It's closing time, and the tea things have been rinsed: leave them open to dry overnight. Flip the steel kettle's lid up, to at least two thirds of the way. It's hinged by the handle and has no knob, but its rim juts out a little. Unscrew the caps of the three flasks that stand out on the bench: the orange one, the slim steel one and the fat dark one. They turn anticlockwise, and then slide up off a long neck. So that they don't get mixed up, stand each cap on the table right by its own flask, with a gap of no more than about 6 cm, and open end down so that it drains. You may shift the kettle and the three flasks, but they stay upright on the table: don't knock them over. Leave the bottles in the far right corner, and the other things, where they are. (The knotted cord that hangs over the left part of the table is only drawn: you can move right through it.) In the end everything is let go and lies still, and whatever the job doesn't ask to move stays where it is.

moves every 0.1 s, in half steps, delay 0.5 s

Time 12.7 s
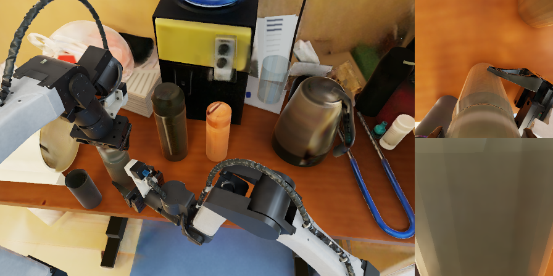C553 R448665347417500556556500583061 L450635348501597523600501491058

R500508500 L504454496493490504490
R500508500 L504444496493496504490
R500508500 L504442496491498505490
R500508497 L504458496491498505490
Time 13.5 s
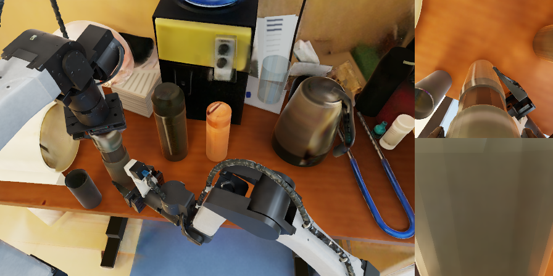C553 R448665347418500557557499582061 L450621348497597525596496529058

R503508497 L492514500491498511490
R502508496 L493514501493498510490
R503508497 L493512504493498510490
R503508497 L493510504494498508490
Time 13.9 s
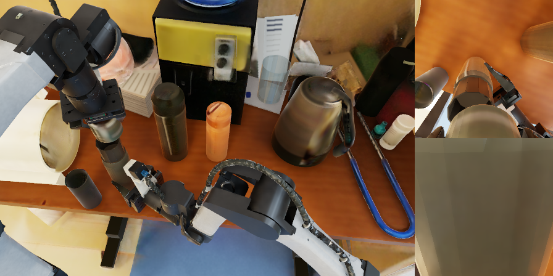C553 R448665347418500557557499582061 L451616347498597524596495528058

R501506499 L493506504498498507490
R503506497 L493502501500498506490
R503506497 L494498500
R501506499
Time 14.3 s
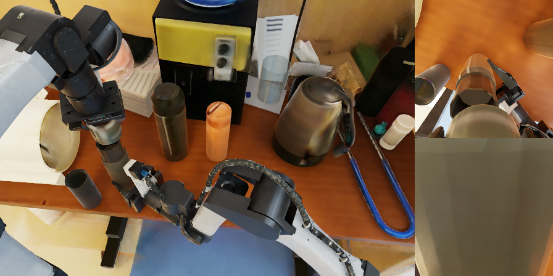C553 R448665347418500557557499582061 L451616347497598522596497528058

R501506499
R501506499
R501506499
R501506499
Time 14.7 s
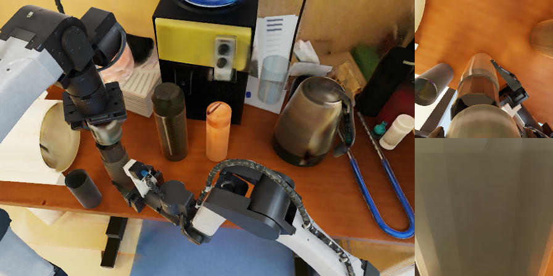C553 R448665347418500557557499582061 L450618347494598520596500529058

R501506499 L484500521
R501506499 L464500541
R501506499 L433512575503498500490
R503506500 L408528598
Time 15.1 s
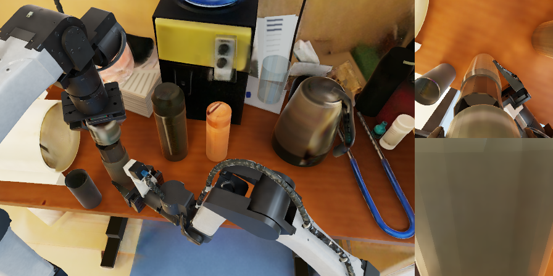C553 R448665347418500557557499582061 L450617347493598520596501529058

R501506499 L414570595494502497490
R501506499 L435604589490506493490
R501506499 L469636561491510490490
R503506500 L490656539493512490490
R501506499 L512656519500510492490
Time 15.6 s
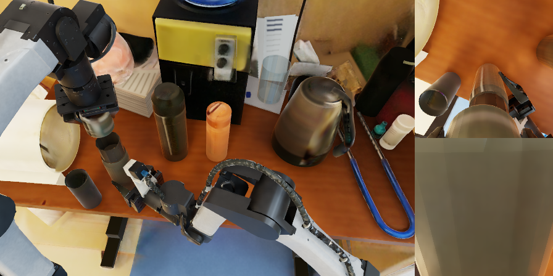C553 R448665347418500557557499582061 L440619355491598519594502534058

R501506499 L523648514507506490490
R501506499 L525626518513504491490
R501506499 L523606522516502491490
R501506499 L521588529516502491490
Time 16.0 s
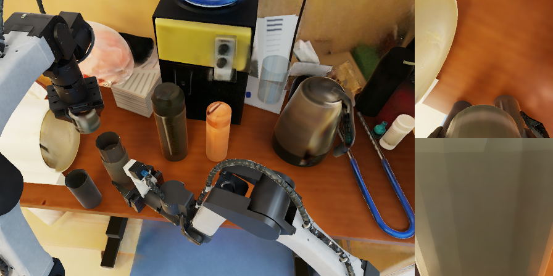C553 R448665347418500557557499582061 L431638364491599510594505535058

R501506499 L517584525512502492490
R501506499 L513570518509500492490
R501506499 L511554512506500492490
R501506499 L511534509505500493490
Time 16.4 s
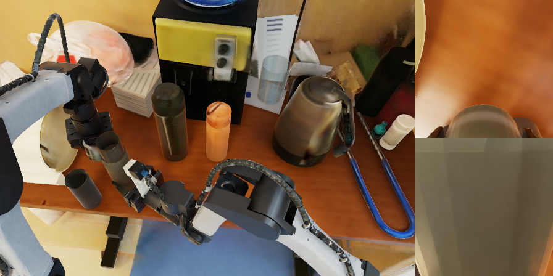C553 R448665347418500557557499582061 L432661362491599508594505533058

R501506499 L511526506505500493490
R501506499 L508522500500500494490
R501506499 L507520493497502494490
R501506499 L506516492497502494490
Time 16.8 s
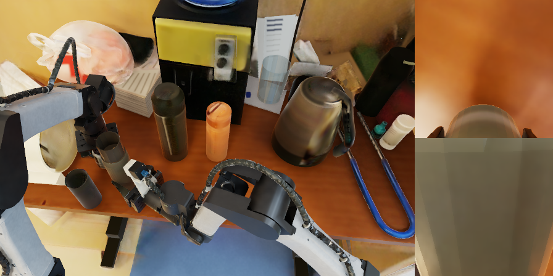C553 R448665347418500557557499582061 L433671364492599511594504533058

R501506499 L506514492497502494490
R501506499 L507514490497502494490
R501506499 L507514490497502494490
R501506499 L505512490
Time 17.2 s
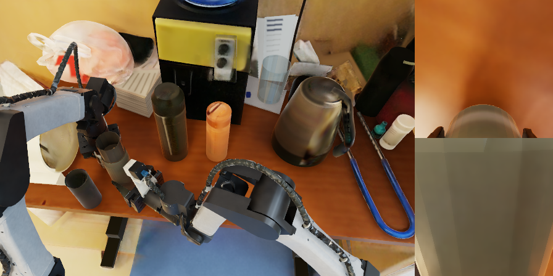C553 R448665347418500557557499582061 L433673366493599514594502533058

R501506499 L504506496
R501506499
R501506499
R501506499
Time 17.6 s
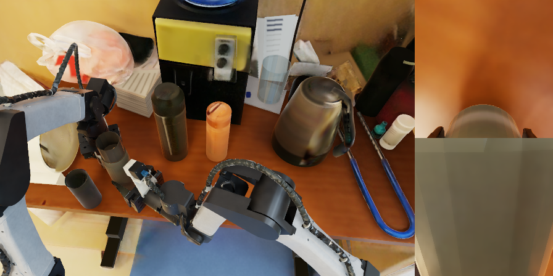C553 R448665347418500557557499582061 L433674365494599514594501533058

R501506499
R501506499
R501506499497500500526 L499500499499500501528
R501506499496500498526 L499500499499500501528
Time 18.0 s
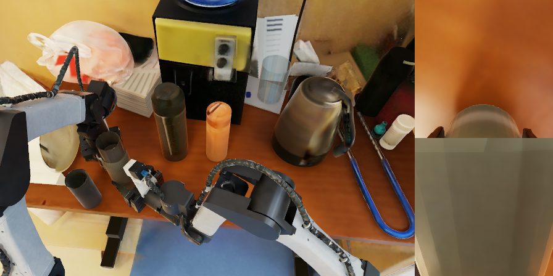C553 R448665347418500557557499582061 L434674365496599513595500533058

R501502499497500500520 L499500499499500501520
R493466501504498510500
R493466501505498509500
R493468501505498509500
R513464488503498506500 L499484501
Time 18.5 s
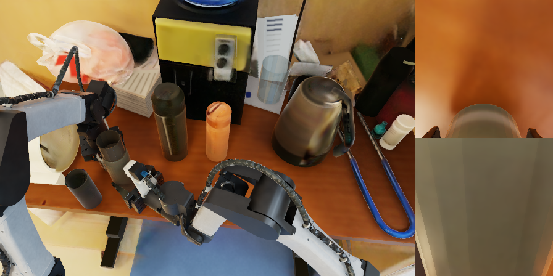C553 R449670347418507557557499582085 L434674365496599513595500532084

R535460473500498503500 L499466499
R574452457497502497500 L500440500
R596442448496506496500 L500418500
R616426458497516500500 L503402506506502500500
R625406480502526509500 L504394507507504502500
R636396506505538514505 L509380516510512502500
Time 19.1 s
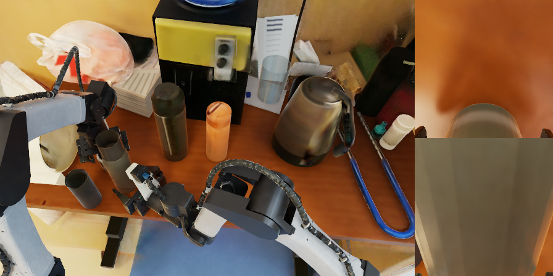C553 R451671346418508557557499582085 L434674365495599513595500532084

R642400522505546517505 L515370522511518503500
R614424545504546516505 L523350528514528503500
R586448567499546514500 L528336531515536505500
R542470570499534514500 L539334519514546506507
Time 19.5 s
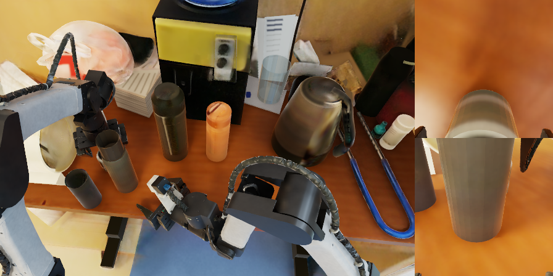C553 R471671336422523558559496581086 L434664366496599513595500532084

R516482556501524513500 L548346505512556508507
R497472535504514516500 L569372475510568507506
R490470525505508517500 L587388456511578506500
R495466518505508517500 L617416450513582502500
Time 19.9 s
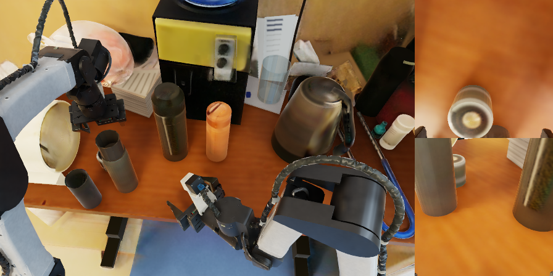C553 R490664338434524571572495569092 L438642374498597523598497521084

R496464517505508517500 L641434458516584496500
R496462517506506519500 L636462471514572495500
R496462517506506519500 L624480484513560493500
R495462515506506516500 L591494495509542495500
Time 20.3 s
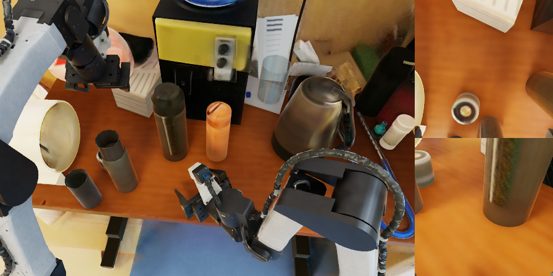C553 R493666343440527575577494564092 L448617376503594535600500491093

R495470510505504514500 L569496504509530492500
R497480506502502509500 L543488509509518492500
R499488501 L527482508509510492500
R500494500 L518482508509506492500
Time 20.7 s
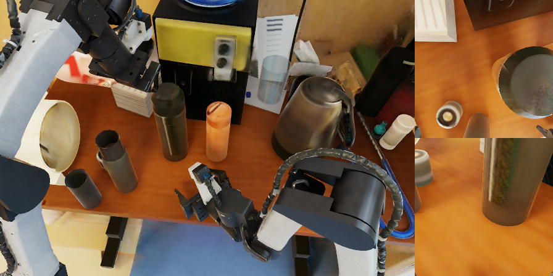C553 R493666344440526576578496563092 L469609370518591537588501453093

R500496500 L515484508506504492500
R500496500 L515484508506504492500
L515486505506504492500
L514486506506502495500
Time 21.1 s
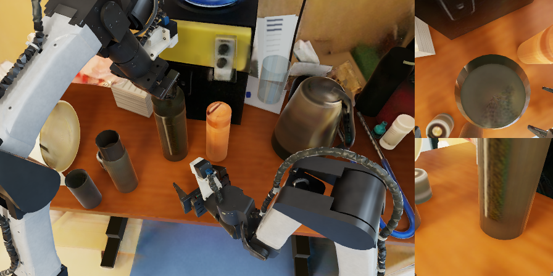C553 R492662345440521577579499561092 L476611370522591535583502444093

L510490505504502496500
L504492502
hold
hold
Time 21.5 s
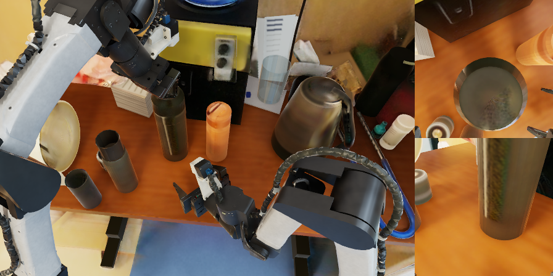C553 R492662345440521578579499561092 L476610370524590535582501443093

hold
hold
hold
hold
